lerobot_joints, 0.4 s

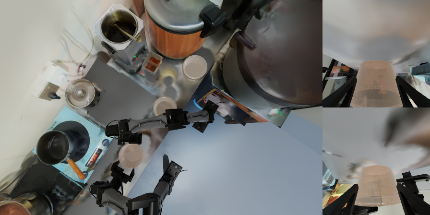R joints 42 138 123 -69 -30 99, 306 161 68, -28 44 -85, -83 -56 -1, 87. L joints 31 104 65 -66 34 -58, 263 283 55, 8 -59 -80, 100 8 4, 88. Camera 205 -9 1055, 7 -11 -99, -85 -53 0
{"right_j1.pos": 42.0, "right_j2.pos": 137.8, "right_j3.pos": 122.6, "right_j4.pos": -69.1, "right_j5.pos": -30.4, "right_j6.pos": 98.6, "right_grip.pos": 94, "left_j1.pos": 30.7, "left_j2.pos": 103.9, "left_j3.pos": 64.7, "left_j4.pos": -66.0, "left_j5.pos": 33.8, "left_j6.pos": -58.4, "left_grip.pos": 95}

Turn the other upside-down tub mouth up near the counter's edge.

{"right_j1.pos": 43.6, "right_j2.pos": 138.6, "right_j3.pos": 116.6, "right_j4.pos": -61.6, "right_j5.pos": -31.4, "right_j6.pos": 100.7, "right_grip.pos": 94, "left_j1.pos": 30.6, "left_j2.pos": 105.8, "left_j3.pos": 61.6, "left_j4.pos": -63.6, "left_j5.pos": 34.3, "left_j6.pos": -59.7, "left_grip.pos": 95}
